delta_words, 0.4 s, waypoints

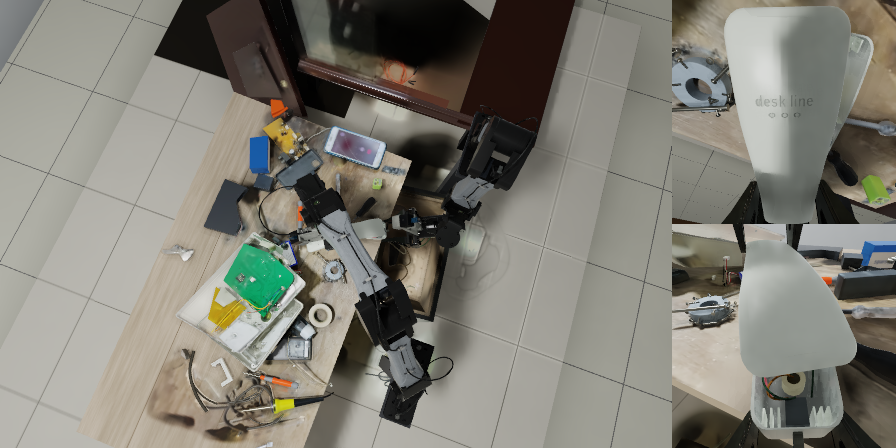R 128 1140 244, -95 30 -3, -4 -1 100, 47. L 8 1065 222, 21 98 1, -21 3 98, 39. Camera 1153, -1 97 23, 100 1 0

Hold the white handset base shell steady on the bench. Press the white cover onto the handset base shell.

R right 0 tipaway 0 close 5 L right 4 down 17 away 13 tipaway 1 cw 10 tipleft 1 close 5
